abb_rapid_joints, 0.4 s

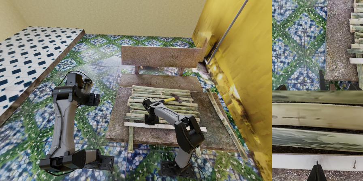R joints 32 105 71 -55 0 32, 271 -85 41, 0 1 -100, 1 -100 -1, 1. L joints 12 77 99 -84 6 10, 277 304 305, 46 0 -89, 1 -100 1, 92. Camera -77 17 859, 64 3 -77, 7 -100 2
T_ROB_R: MoveAbsJ [32.1,104.5,70.6,-55.4,0.3,31.5], vmax, fine, tool0;
T_ROB_R: g_MoveTo 1.1;
T_ROB_L: MoveAbsJ [11.9,77.1,98.9,-84.3,6.1,9.9], vmax, fine, tool0;
T_ROB_L: g_MoveTo 92.0;

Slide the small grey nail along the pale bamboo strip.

T_ROB_R: MoveAbsJ [32.1,104.8,70.9,-56.0,0.8,31.7], vmax, fine, tool0;
T_ROB_R: g_MoveTo 0.0;
